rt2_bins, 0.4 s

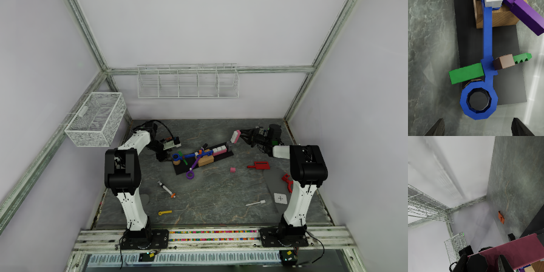R 506 -180 139, 58 79 -21, -33 0 -94, 30. L 396 229 88, 13 -48 -87, -97 -26 0, 66. Camera -114 58 871, 64 -2 -77, -2 -100 1

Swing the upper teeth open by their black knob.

0 120 120 130 128 128 128 173 128 128 128 128 128 128 75
